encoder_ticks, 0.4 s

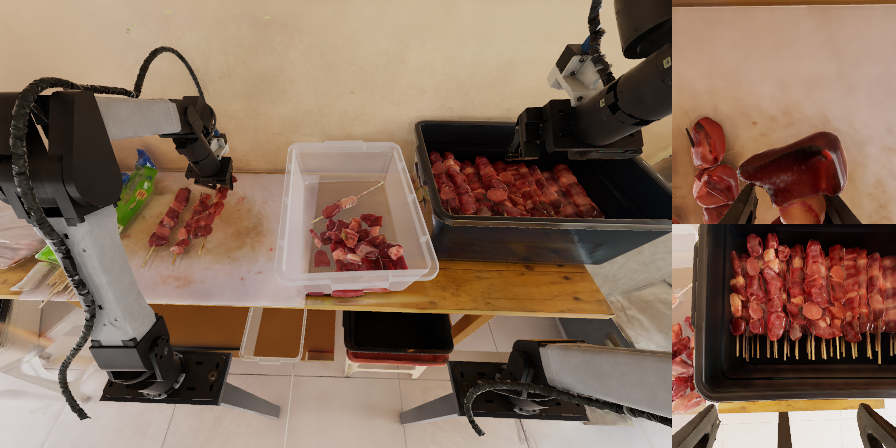R joints 3 72 92 -80 3 2, 272 -308 312, 51 -3 -86, -1 -100 3, 91. L joints 2 117 90 -48 -1 2, 445 328 69, 24 2 -97, 0 -100 -2, 42. Camera -75 -7 562, 62 3 -78, 4 -100 -1
2077,2869,3098,1143,2085,2071,91,2069,3384,3069,1497,2038,2072,42

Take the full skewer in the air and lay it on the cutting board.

2074,2885,3095,1142,2059,2069,92,2080,3410,3002,1590,2054,2089,0
